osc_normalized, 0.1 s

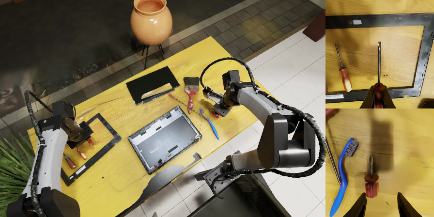R 243 -434 54, 12 -9 -99, 27 -96 12, 47. L 454 161 66, 9 -3 -100, 17 -98 5, 13. Camera 117 -23 792, 34 -22 -91, -54 -84 0

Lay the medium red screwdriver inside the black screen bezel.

[0.000, 0.000, 0.000, 0.000, 0.000, 0.000, -0.02, 0.002, 0.000, -0.026, 0.004, 0.009, -0.005, 1.00]
